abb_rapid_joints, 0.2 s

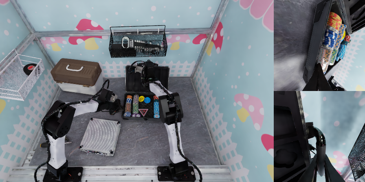R joints 15 133 107 15 17 -87, 669 -180 224, 98 -4 -18, 18 0 98, 17. L joints -29 118 72 -8 29 -55, 392 -2 52, 23 -67 -70, 18 -68 71, 0. Camera -127 -100 892, 63 0 -78, -1 -100 -1
T_ROB_R: MoveAbsJ [14.7,132.7,107.5,14.8,16.6,-87.0], vmax, fine, tool0;
T_ROB_R: g_MoveTo 17.3;
T_ROB_L: MoveAbsJ [-29.1,117.6,72.4,-7.6,29.2,-54.6], vmax, fine, tool0;
T_ROB_L: g_MoveTo 0.0;

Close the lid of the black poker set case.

T_ROB_R: MoveAbsJ [16.4,121.6,98.2,12.1,19.8,-86.7], vmax, fine, tool0;
T_ROB_R: g_MoveTo 11.4;
T_ROB_L: MoveAbsJ [-29.0,118.2,71.5,-10.0,28.3,-54.5], vmax, fine, tool0;
